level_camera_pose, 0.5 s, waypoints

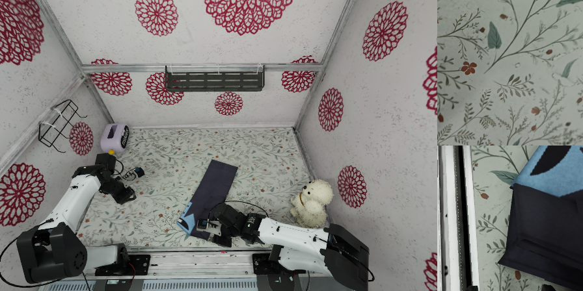R -25 813 223, -60 80 5, 10 0 100, 41. L -377 756 369, 18 97 18, 72 0 -69, 41. Camera 875, 0 76 65, 100 0 0
R494703306440580505510500600041 L406689342518597518572500431041

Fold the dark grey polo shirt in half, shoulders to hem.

R495705309436576514521500598042 L406689342518597517572499431042
